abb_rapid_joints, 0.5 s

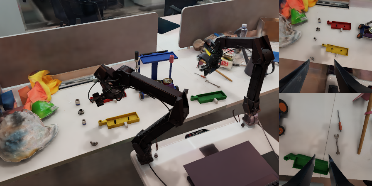R joints 7 92 73 -53 2 -6, 353 -275 108, 27 0 -96, 20 -98 6, 32. L joints 38 53 63 -67 17 23, 209 399 226, 57 9 -82, 17 -99 1, 62. Camera -663 619 930, 73 -32 -60, -40 -92 0
T_ROB_R: MoveAbsJ [6.6,91.7,72.5,-52.9,1.8,-6.4], vmax, fine, tool0;
T_ROB_R: g_MoveTo 32.2;
T_ROB_L: MoveAbsJ [37.7,52.7,62.9,-66.6,16.9,23.0], vmax, fine, tool0;
T_ROB_L: g_MoveTo 62.3;

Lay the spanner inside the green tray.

T_ROB_R: MoveAbsJ [-2.6,103.0,83.9,-62.6,-1.1,-20.0], vmax, fine, tool0;
T_ROB_R: g_MoveTo 33.1;
T_ROB_L: g_MoveTo 62.1;
